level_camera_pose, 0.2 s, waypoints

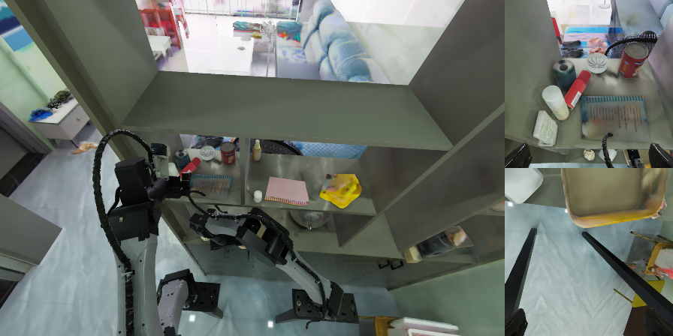R -63 893 291, 30 95 7, 95 -30 8, 93. L -223 508 370, 4 52 85, 100 0 -5, 93. Camera 1127, 2 79 62, 100 -3 0
R484723323530595507595470508093 L444627342504552585600500495093

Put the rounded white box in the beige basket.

R481730327533593514594468492093
